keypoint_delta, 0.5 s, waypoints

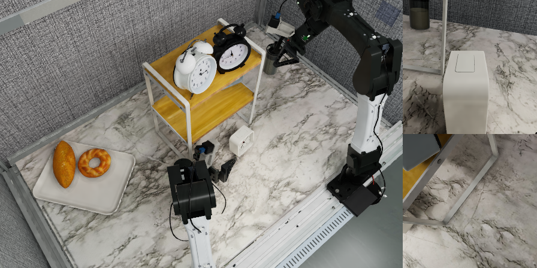R 246 842 830, -64 76 -11, 17 27 95, 83. L 69 991 553, 71 8 70, 70 -13 -70, 83. Camera 1062, 0 85 53, 100 0 0

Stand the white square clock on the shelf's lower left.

R500501500500498496502501504 L504497501496498504501494498
